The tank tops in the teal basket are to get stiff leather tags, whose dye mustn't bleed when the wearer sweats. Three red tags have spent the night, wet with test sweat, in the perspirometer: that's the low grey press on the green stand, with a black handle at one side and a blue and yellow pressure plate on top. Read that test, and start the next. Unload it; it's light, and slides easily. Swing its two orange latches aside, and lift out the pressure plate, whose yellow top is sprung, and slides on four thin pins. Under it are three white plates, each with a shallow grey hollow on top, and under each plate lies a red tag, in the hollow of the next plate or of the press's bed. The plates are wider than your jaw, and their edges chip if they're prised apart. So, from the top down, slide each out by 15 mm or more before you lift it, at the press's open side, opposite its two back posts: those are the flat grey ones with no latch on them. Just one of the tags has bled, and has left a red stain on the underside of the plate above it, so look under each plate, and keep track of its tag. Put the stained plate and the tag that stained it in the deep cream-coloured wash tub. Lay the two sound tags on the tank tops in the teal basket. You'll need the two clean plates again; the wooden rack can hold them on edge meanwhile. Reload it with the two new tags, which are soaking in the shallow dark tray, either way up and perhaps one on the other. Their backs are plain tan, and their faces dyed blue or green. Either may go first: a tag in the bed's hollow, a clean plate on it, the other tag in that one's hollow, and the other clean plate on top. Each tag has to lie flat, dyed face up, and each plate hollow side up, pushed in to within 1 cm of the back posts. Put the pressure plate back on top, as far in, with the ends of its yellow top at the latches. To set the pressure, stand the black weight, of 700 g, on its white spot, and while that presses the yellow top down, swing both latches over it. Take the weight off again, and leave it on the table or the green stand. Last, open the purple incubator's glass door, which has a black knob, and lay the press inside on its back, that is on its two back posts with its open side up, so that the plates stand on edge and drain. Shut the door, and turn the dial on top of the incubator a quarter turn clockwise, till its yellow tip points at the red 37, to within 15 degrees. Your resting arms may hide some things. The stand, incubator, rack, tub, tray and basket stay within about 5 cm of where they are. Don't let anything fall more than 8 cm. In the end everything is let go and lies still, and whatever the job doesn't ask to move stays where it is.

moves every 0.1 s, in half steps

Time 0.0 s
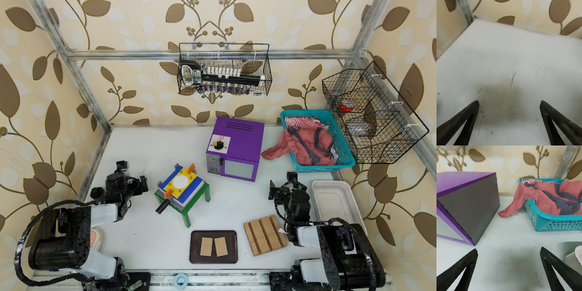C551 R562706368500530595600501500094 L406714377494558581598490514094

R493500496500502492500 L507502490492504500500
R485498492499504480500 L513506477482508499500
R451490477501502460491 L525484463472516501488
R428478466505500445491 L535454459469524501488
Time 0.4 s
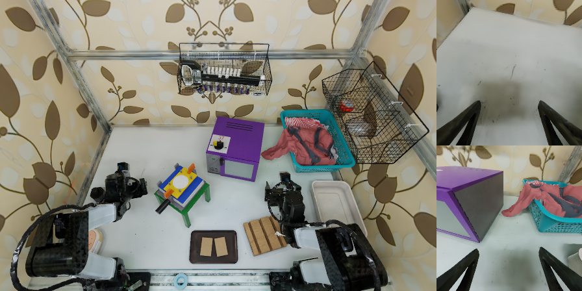C551 R555705366499530595600491504088 L408714373496565576599491513086

R404466450511492434487 L542424460470530500484
R404460445517492431492 L546420453466532499490
R404462436521490430488 L547424443460532499486
R404462433524488430492 L548426436456532498490
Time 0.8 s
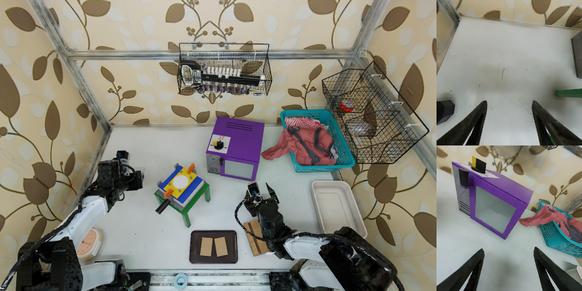C551 R532700356490523597589459519073 L413697371506571570600492500066

R405460432527488432488 L551420430456534498484
R402458432527486438492 L552414426455534499489
R397452432529486445489 L561412415452536502482
R389448431529486451493 L568414408451536506487
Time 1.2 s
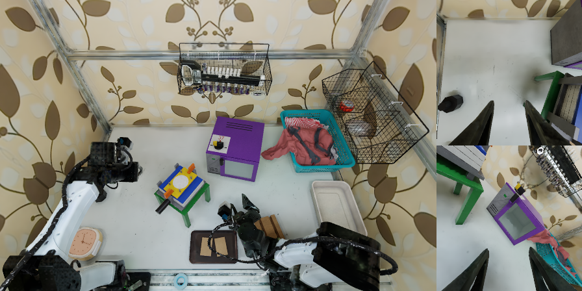C551 R512697342478517596566430527058 L421678366515580558599492485044

R388452427529486451490 L583432394447538514483
R388456424530488449493 L590448381444540522489
R383454426532488445493 L597466380449542529494
R379454427536486440500 L593478384453540533500
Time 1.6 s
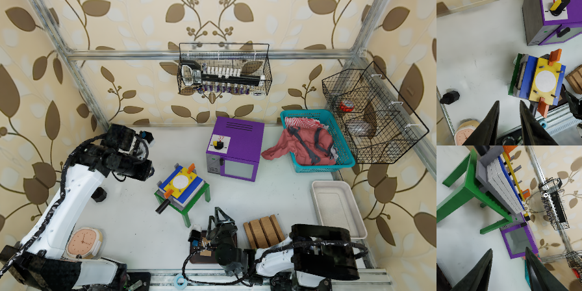C551 R490693329468510594540411523048 L441665353521590537592495461030

R373452446540486433500 L578492400463534531500
R367454462546484426500 L564498418470528530500
R379462493544488434500 L541498443481518521500
R390470511539490446500 L527494465488512513500
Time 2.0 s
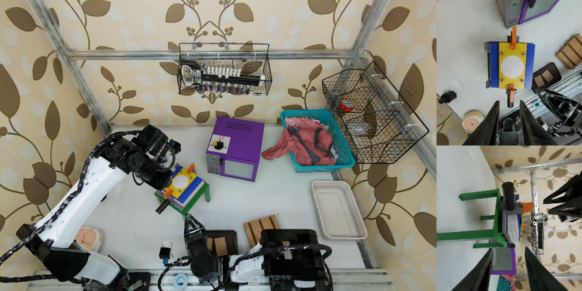C551 R469689323461504592506400506047 L455664343517596522582498443030

R426478519521496471500 L506496481493504507500
R451484521510500493500 L495496487496498507500
R478486515 L491498492497496506500
R488494508 L491496492497496506500
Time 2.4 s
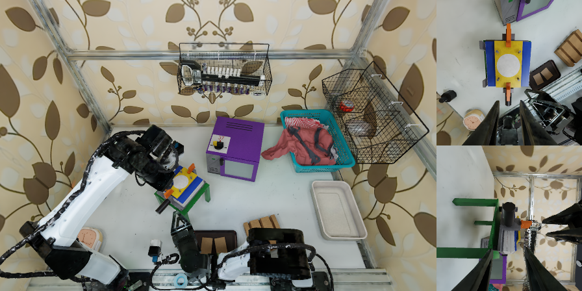C551 R462687325461501592497400500047 L456664342515597521582499443030

R492496503 L493496493
R492496503 L493496493
R492496503 L494498495
R492496503 L496500496
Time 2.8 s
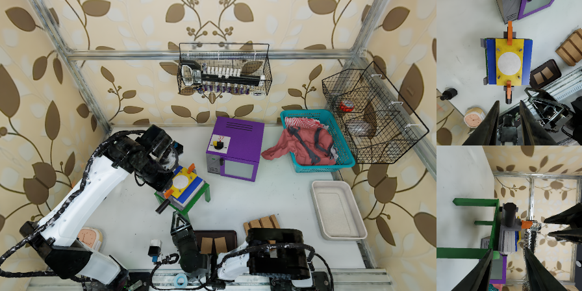C551 R462687326461501592497400500047 L455664341514597520583500444030

R493494502
R496494502
R497496500
R499498501
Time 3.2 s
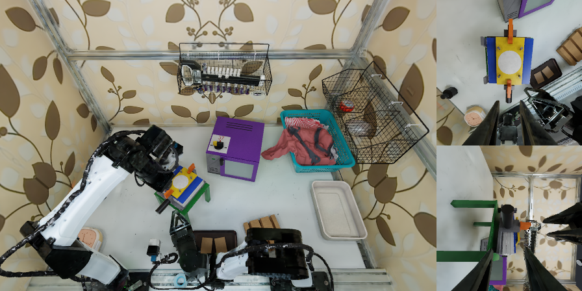C551 R461687326461500592499400500047 L455664341513597520583500444030

hold
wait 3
R490502505500498497500
R481504509
R468506517
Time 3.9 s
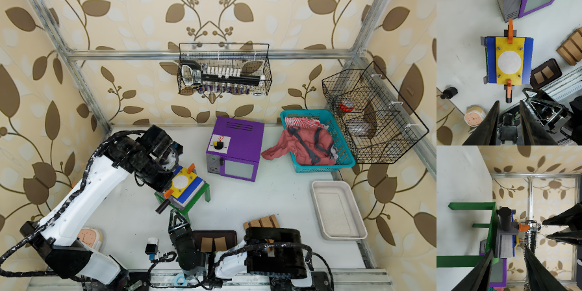C551 R459686327461500592500400500047 L455664341513597520583500444030

R461512522
R457514523498500493500
R456514525498500493500
R457512523498500493500
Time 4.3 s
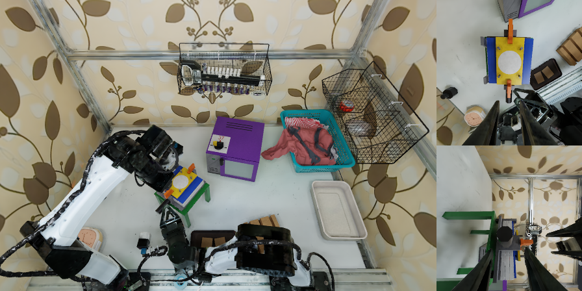C551 R453686331461500592501400500047 L455664341513597520583500444030

R458514522498498493500
R468514517498500493500
R477514514
R488512508 L503510506506502497500
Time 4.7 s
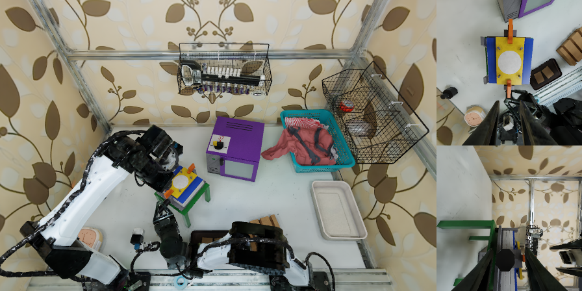C551 R447686334462500592500400500047 L455664341513597520583500444030

R494510503 L506522511510504495500
R499510501 L502550507510506495500
R500508500 L497564503511506497500
R500508500499500499465 L494556497508504497500
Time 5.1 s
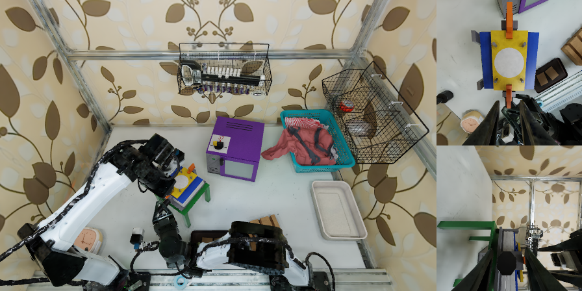C551 R446687334461500592499400500039 L455673340513597520582501443030

R500508500499500499465 L494538497506504497500
R500506500499500499482 L496516502504502498500
R500502500500500500493 L496508499
R500502500500500500492 L496502496
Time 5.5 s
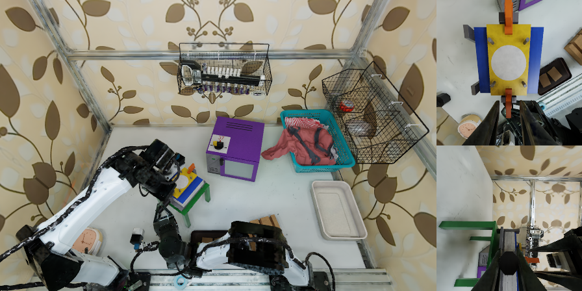C551 R446687334461501592499400500021 L455676340514597521582501442030

R500502500501500499492 L493504496
L491502495500502500479
L491502495500502500479
L493502493500502500490
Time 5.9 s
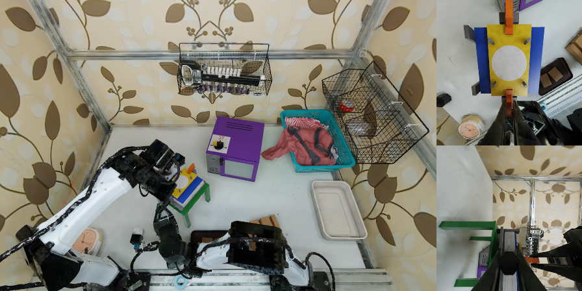C551 R446687334461501592499400500021 L455676340514597522581502442009

L493502493
L496500496
hold
L499502499502516504500
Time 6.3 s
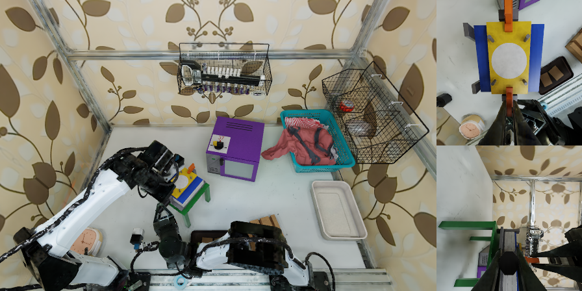C551 R446687334461501592499400500021 L454676340514597522580502440009

L499502499503532508500
L499502499508562515500
L500500500514584521500
L500502500515598525500
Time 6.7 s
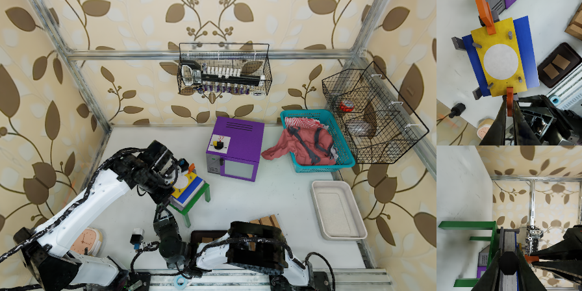C551 R446687334461500592499400500021 L454676340514597522560509421009

L499500499517604526500
L499500499517604526500
L500500500517606526500
L500502500517606526500
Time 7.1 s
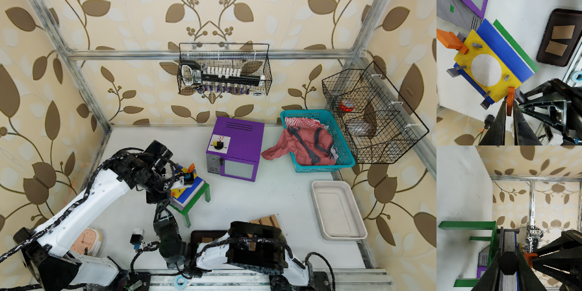C551 R446687334461500592499400500021 L454676340514597522513520403010

L499502499517606526500
L499500501517604526500
L499502501515602525500
L499500501514586523500
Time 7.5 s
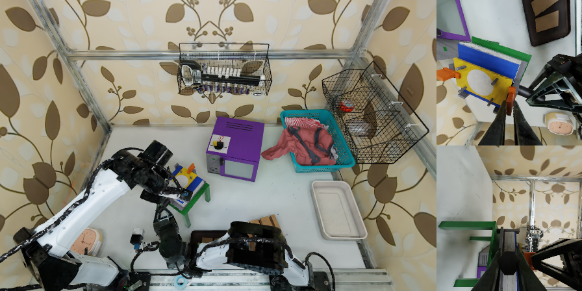C551 R446687334461500592499400500021 L454677339515597522463526411010

L499500501512572519500
L499500501508550512500
L499500501505532510500
L499500501503516506500
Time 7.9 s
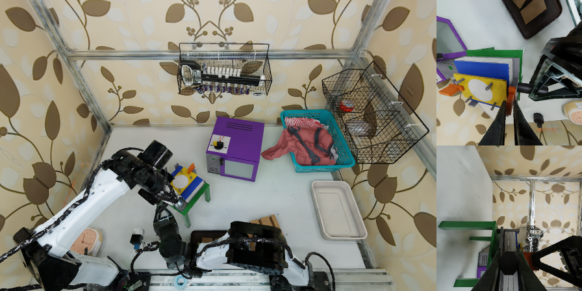C551 R446687334461500592499400500021 L454676339515596522441526424010

L499500501500506503500
L499500501500502503516
L499500501499500501516
L499500501499500501509
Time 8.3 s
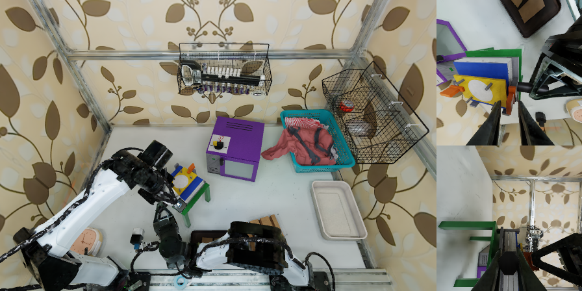C551 R446687334461500592499400500021 L454676339514596522439526425025

hold
hold
hold
L500486497497494500500
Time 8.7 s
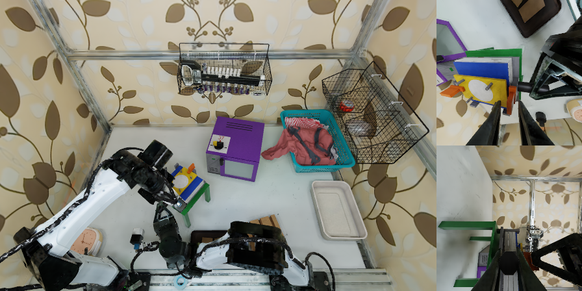C551 R446687334461500592499400500021 L454676340514597522439526425026

L495472490494492500500
L507456507491454489500
L519448523486416479500
L536456547480382468500
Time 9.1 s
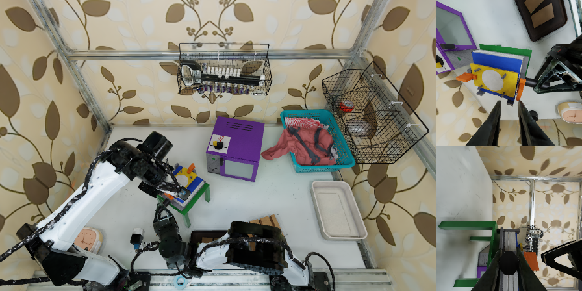C551 R446687334461500592499400500021 L456668343515596524458528414026

L546468559478362461500
L549484562476356459500
L551494563475354456500
L551504563476358459500
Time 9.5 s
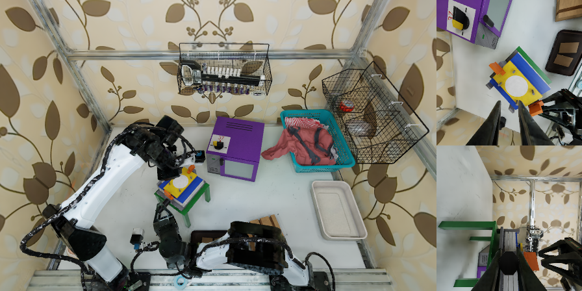C551 R446687334461500592499400500021 L464665355516595526526521406026

L551512563476364459500
L546518556477386466500
L540518545482406472500
L531512531488436481500
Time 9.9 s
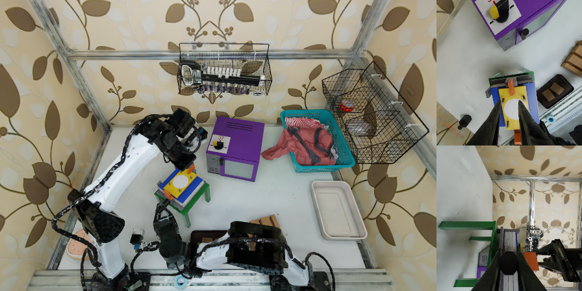C551 R446687334461500592499400500021 L471668365516595525573506432026

L523506519491458486500
L513502509497478492500
L510502501498490496500
L508504497
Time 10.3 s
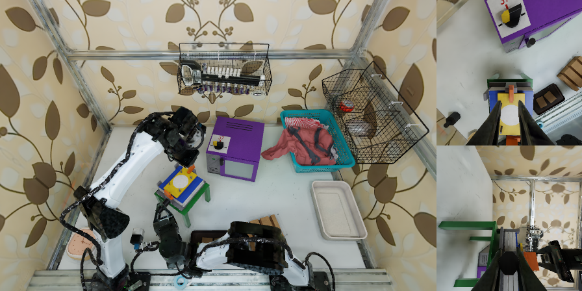C551 R446687334461500592499400500021 L472668366516595526581502441026

L507504498
L507504498
L506504500
L506504500
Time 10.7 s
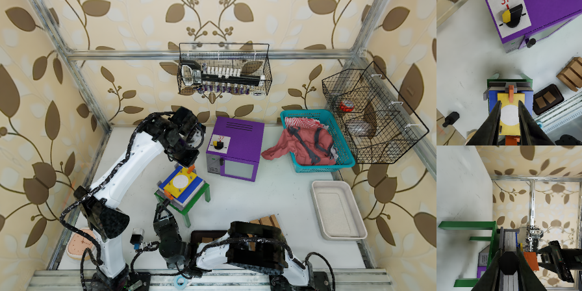C551 R446687334461500592499400500020 L472668366516595526582502442026

L506504500
L506504500
L506504500
L503502500
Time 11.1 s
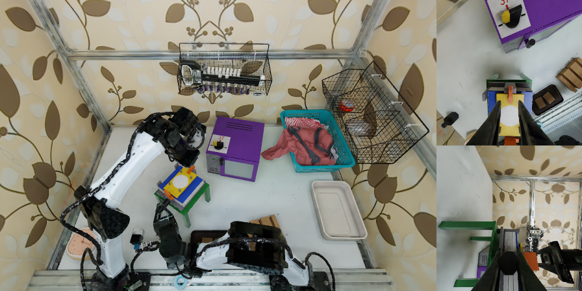C551 R446687334461500592499400500020 L472668366516595526582502443026

hold
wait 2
L504508504503502497500
L507514510504502496500
L506526508505500494500
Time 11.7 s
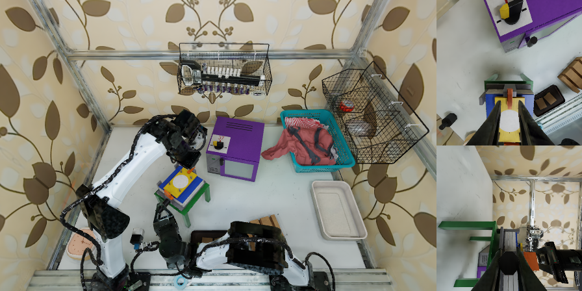C551 R446687334461500592499400500020 L473673367515596524582502442026

L505522507507500493500
L500512503507500493500
L499494501508500494500
L497480500508500494500
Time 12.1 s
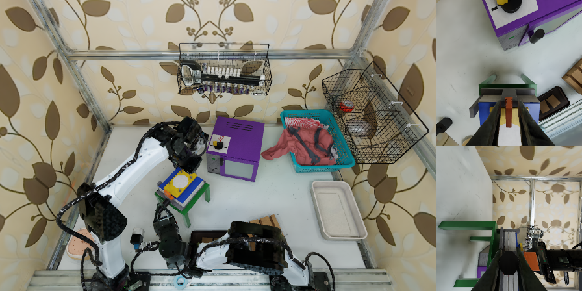C551 R446687334461500592499400500021 L473679367515596523582501442026

L496478496507500495500
L493478496504500496500
L494478495
L494478495504500496483
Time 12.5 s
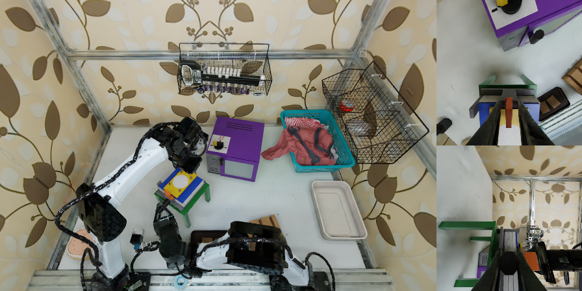C551 R446687334461500592499400500021 L473679367515596524582501442021

L496478496504500496483
L494478495504500496492
L495480493
L498480493
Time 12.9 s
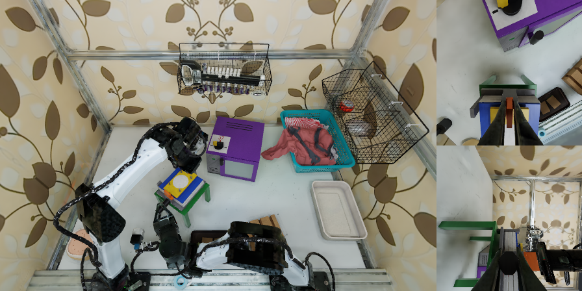C551 R446688334461500592499400500021 L473679367516596525582501442011

L498482493
L497484494506518503500
L498486496509534508500
L498488496514566518500
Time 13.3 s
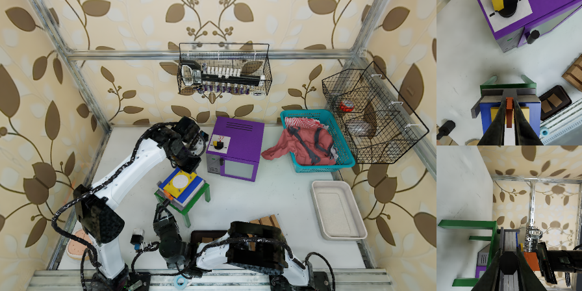C551 R446688334461501592497400499020 L473678366517595525577503436011

L497490497520590526500
L496490499522602529500
L496490499524608533500
L496490499524610533500
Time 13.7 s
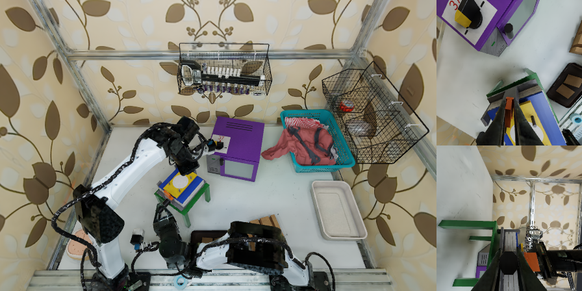C551 R446688334461501592497400499021 L474678366519595523540514409012

L494490500527610533500
L493490505528610534500
L492490506530610535500
L490490507530610535507
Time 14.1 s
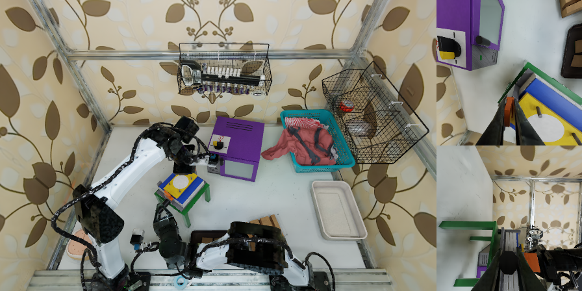C551 R446688334461500592498400500021 L474678365520595522489525404014

L490490507530608535500
L489490509528594531500
L491490510525580529500
L491490510521558522500
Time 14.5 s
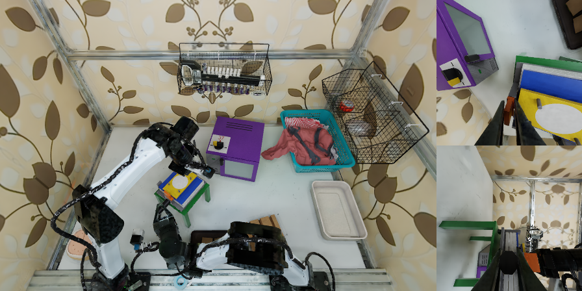C551 R446688334461500592498400500021 L474678365521595522448530420015

L491490510516538518500
L492490512513520512500
L492492512510510509500
L492492512509508508514
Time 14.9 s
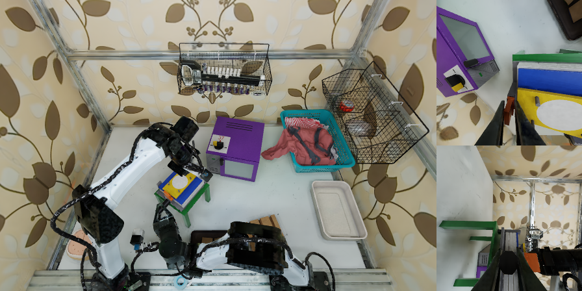C551 R446688334461501592498400500021 L474678365521595522440530426017

L492492512509506508512
L493492510507504507507
L492502503502500507500
L496520499493498505500
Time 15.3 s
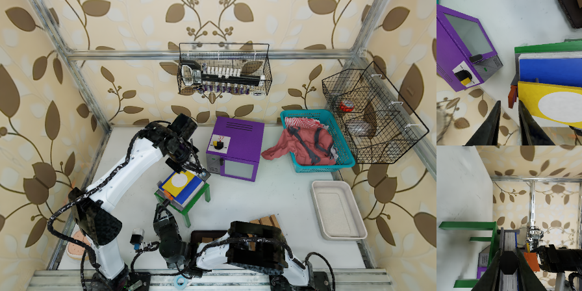C551 R446688334461500592499400500020 L472674366518594528436533431026

L503522500493496502500
L503508494489492500500
L498494487486490501500
L489468476481452488500
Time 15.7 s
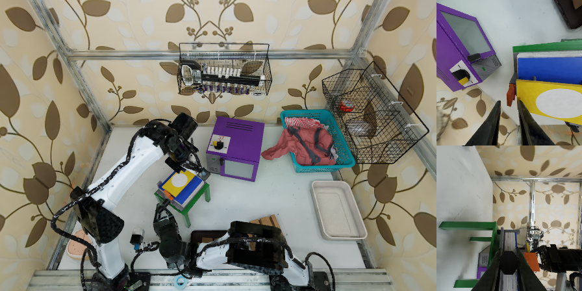C551 R446688334461500592499400500020 L471672366516595527438531428026

L481448464476414476500
L480454460473380462511
L480460460472362450511
L478476458475354444522
